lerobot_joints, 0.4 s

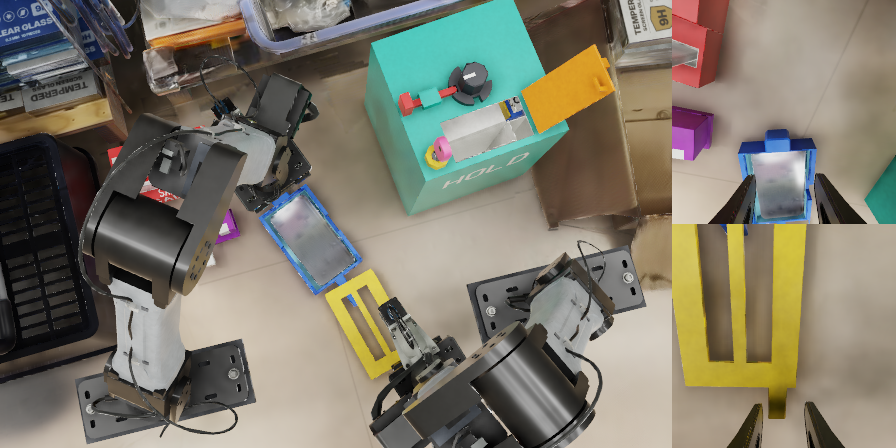R joints 116 122 25 3 12 97, -45 -78 39, 21 3 -98, 32 -95 4, 31. L joints -37 119 50 -16 0 -59, 252 64 87, 7 -5 -100, 37 -93 7, 43. Camera -8 36 1157, 16 -4 -99, -23 -97 0
{"right_j1.pos": 115.7, "right_j2.pos": 122.1, "right_j3.pos": 25.2, "right_j4.pos": 3.2, "right_j5.pos": 11.7, "right_j6.pos": 97.1, "right_grip.pos": 34, "left_j1.pos": -36.7, "left_j2.pos": 119.0, "left_j3.pos": 50.2, "left_j4.pos": -16.2, "left_j5.pos": 0.0, "left_j6.pos": -58.6, "left_grip.pos": 47}

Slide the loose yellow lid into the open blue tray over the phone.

{"right_j1.pos": 115.9, "right_j2.pos": 121.3, "right_j3.pos": 25.6, "right_j4.pos": 2.7, "right_j5.pos": 11.7, "right_j6.pos": 97.5, "right_grip.pos": 32, "left_j1.pos": -36.4, "left_j2.pos": 126.4, "left_j3.pos": 53.8, "left_j4.pos": -16.0, "left_j5.pos": -1.6, "left_j6.pos": -56.8, "left_grip.pos": 47}
